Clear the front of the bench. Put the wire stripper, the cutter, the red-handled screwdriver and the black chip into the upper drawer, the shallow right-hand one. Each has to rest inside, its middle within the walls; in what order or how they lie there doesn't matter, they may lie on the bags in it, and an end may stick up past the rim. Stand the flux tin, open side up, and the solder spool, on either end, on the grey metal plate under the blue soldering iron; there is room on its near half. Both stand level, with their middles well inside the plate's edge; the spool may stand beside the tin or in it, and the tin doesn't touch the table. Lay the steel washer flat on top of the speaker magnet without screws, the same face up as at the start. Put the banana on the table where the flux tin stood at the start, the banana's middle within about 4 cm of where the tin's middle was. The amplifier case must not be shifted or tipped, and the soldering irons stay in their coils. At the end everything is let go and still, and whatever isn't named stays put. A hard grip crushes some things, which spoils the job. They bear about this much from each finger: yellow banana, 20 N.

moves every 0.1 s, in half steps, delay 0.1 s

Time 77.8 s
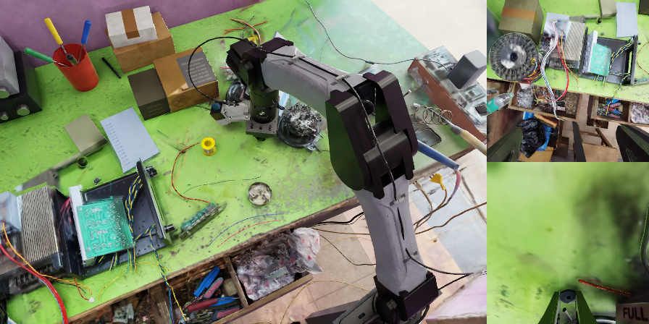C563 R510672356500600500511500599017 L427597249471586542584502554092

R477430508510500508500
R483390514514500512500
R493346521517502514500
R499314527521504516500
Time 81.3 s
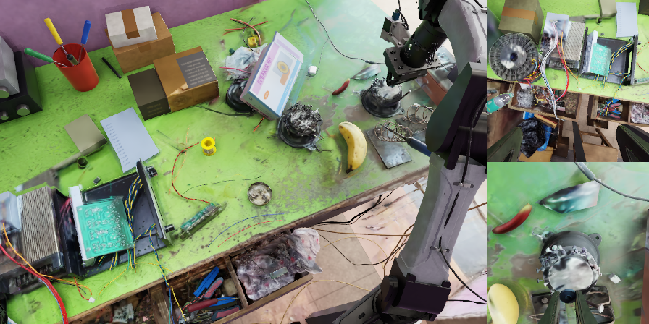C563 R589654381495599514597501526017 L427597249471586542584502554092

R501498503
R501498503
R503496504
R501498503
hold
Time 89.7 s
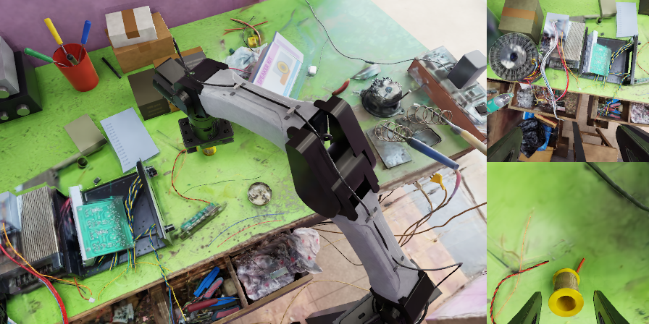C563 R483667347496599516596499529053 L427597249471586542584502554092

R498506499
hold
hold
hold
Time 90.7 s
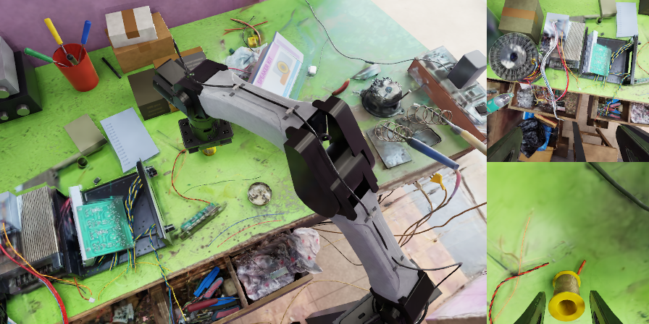C563 R482668347496599516596499529041 L427597249471586542584502554092

R500500500500500500490
R500500500500500500490
R500500500500500500490
R500500500500500500490
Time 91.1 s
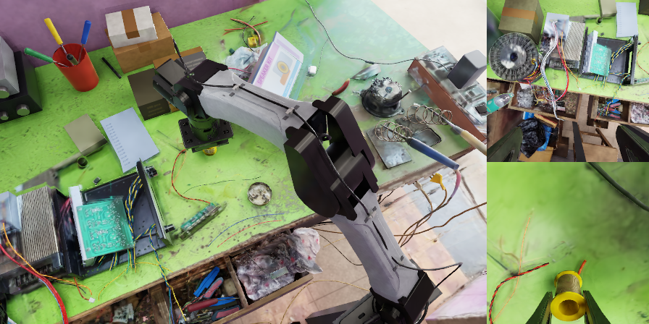C563 R482668347496599516596499529032 L427597249471586542584502554092

R500500500500500500495
R500500500500500500495
R493444505507498508495
R485390510514498517505
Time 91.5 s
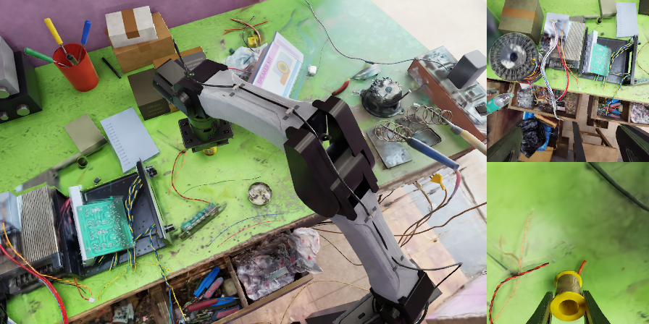C563 R482668347496599516596499529031 L427597249471586542584502554092

R513402477509498512500
R536414447507496508500
R568422414507494508500
R583432399507494508500
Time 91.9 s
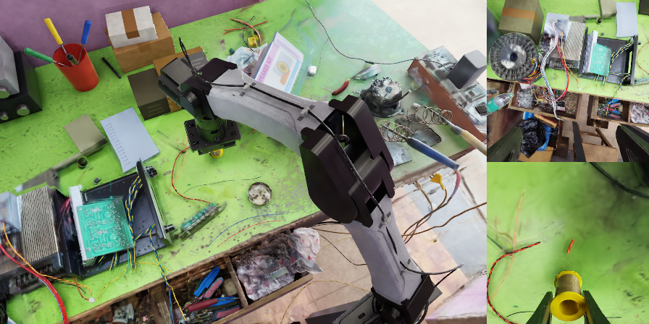C563 R490662340497599516596499529031 L427597249471586542584502554092

R588438393507494508500
R585440399508494511500
R568444421508498511500
R554448439507500508500
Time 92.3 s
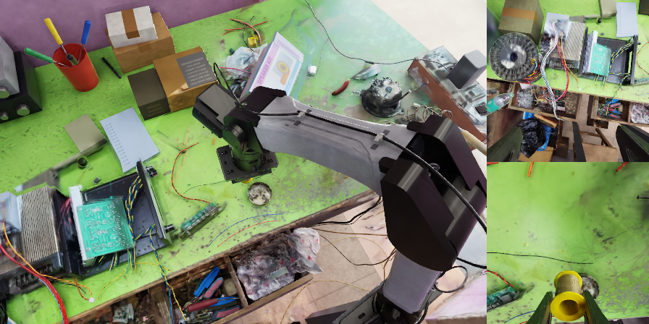C563 R507657322496599516595499531031 L427597249471586542584502554092

R526482464503500506500
R513514477501498503500
R507520492500500500500
R508508502500502500500
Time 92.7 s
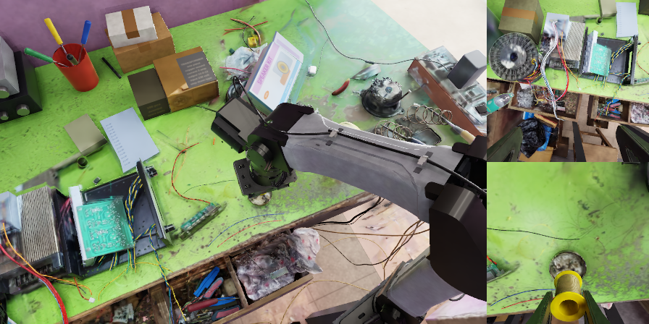C563 R512659318496599516595499530031 L427597249471586542584502554092

R502498505
R498496504
R501494503
R501494503
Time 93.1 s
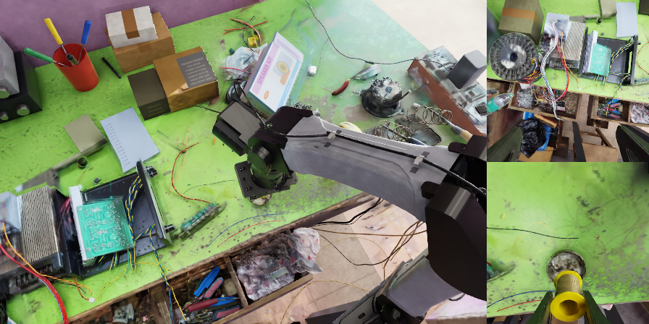C563 R512660318496599516596499530031 L427597249471586542584502554092

R501494503
R501494503
R498492504
R499492502
R498492504
R498494504
R499494502
R499494502
R497494501
R495510504
R493528505
R499536502
R508544493496500495500
R508536493494500494500
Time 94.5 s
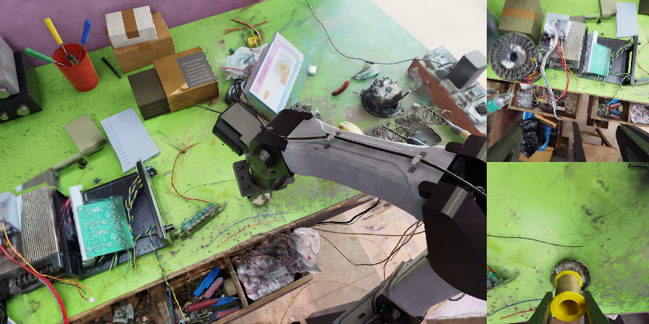C563 R510662320493598519596501529031 L427597249471586542584502554092

R508528493492500493500
R506522494494500494500
R506520494494500494500
R504518493496500495500
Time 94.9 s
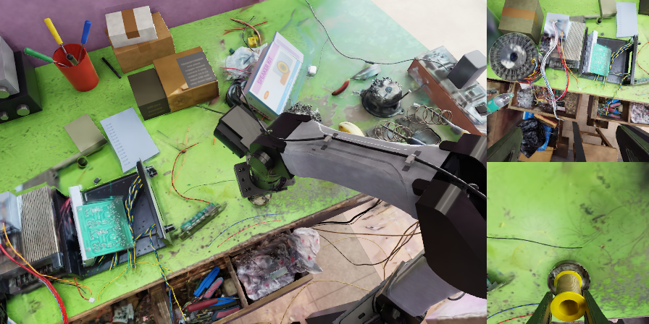C563 R511663320493598518596501529031 L427597249471586542584502554092

R504518493496500495500
R504516493496500495500
R503510495
R502506496
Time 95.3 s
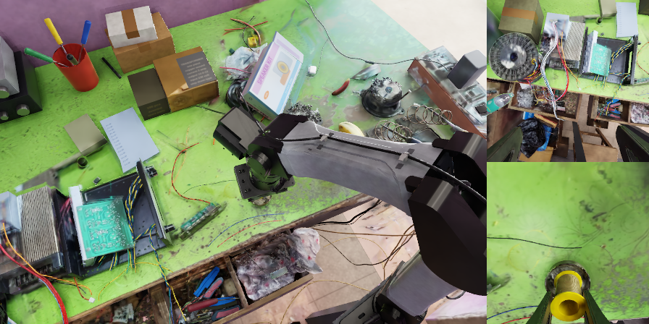C563 R511665319495599517596500529031 L427597249471586542584502554092

hold
hold
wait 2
R499500497500500500540
R499500497500500500540
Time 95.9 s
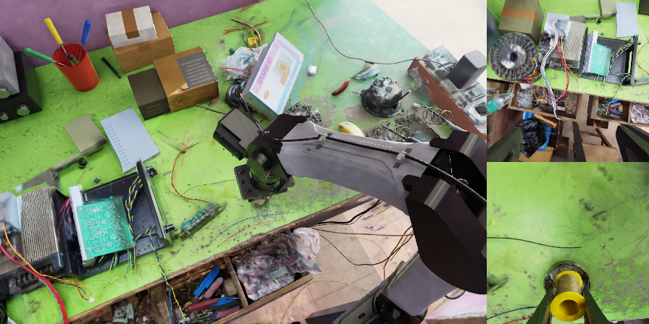C563 R511665319496599516596499529049 L427597249471586542584502554092

R501500498500500500527
R500500500500500500506
hold
hold
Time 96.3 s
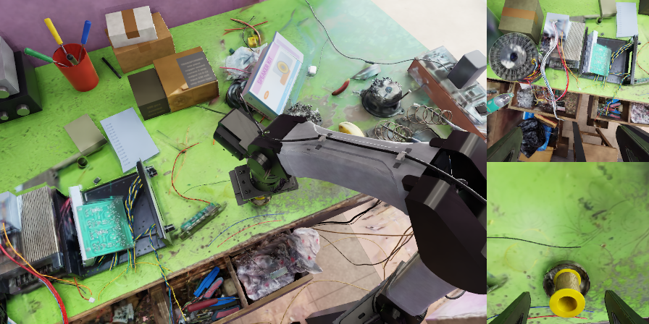C563 R511665319496599516596499529075 L427597249471586542584502554092

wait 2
R487454511507500508500
R474408522514500517500
R467386518517498519500
R460376515524494522500
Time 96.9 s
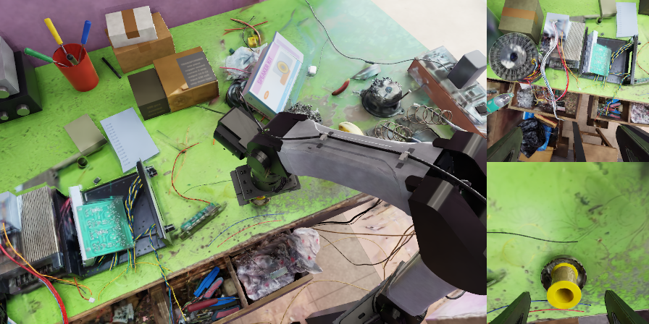C563 R511660319495598517596500529075 L427597249471586542584502554092

R482426495537496520500
R503476481550498516500
R520498477574502520500
R527498480590508522500
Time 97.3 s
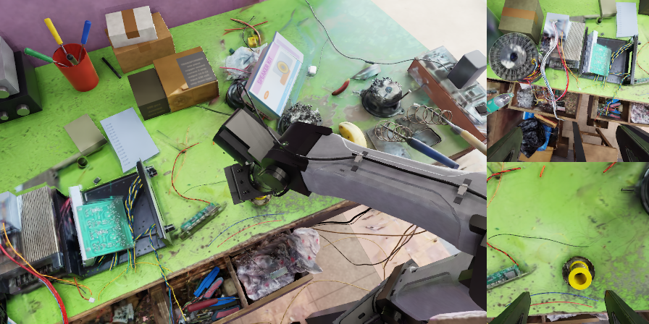C563 R508655317481589540594505534075 L427597249471586542584502554092

R529488484594512524500
R535484490591516521500
R542500489571518507500
R548514488553518495500
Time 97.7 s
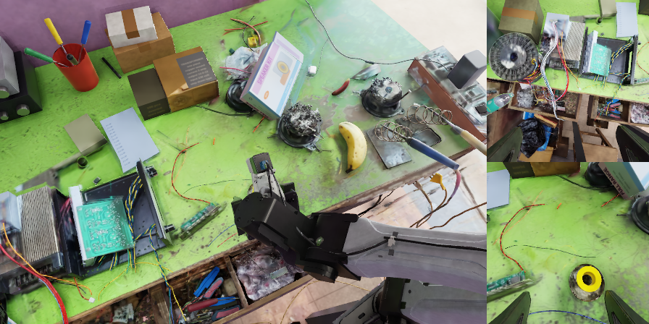C563 R508657312467558575593505537075 L427597249471586542584502554092

R542504503532518492500
R533498514519516494500
R519486515512512500500
R510488510506508501500
